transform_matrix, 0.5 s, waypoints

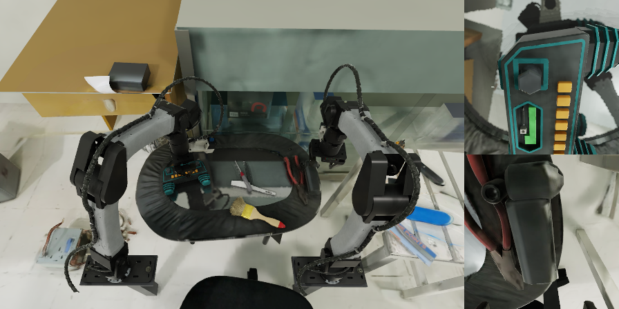R 304 -310 120, -3 -1 -100, -13 -99 2, 60. L 325 140 89, 0 -2 -100, -95 -31 0, 93. Camera -163 -11 872, 56 -1 -83, 0 -100 1
right matrix: 0.991 -0.132 -0.034 0.304 -0.132 -0.991 -0.011 -0.310 -0.032 0.015 -0.999 0.120; gripper: 0.060
left matrix: 0.305 -0.952 0.001 0.325 -0.952 -0.305 -0.017 0.140 0.016 0.004 -1.000 0.089; gripper: 0.093

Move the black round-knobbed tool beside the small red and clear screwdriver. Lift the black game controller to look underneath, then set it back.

right matrix: 0.991 -0.134 0.011 0.315 -0.134 -0.991 -0.020 -0.313 0.014 0.018 -1.000 0.078
left matrix: 0.242 -0.970 0.000 0.329 -0.970 -0.242 0.008 0.135 -0.008 -0.002 -1.000 0.084
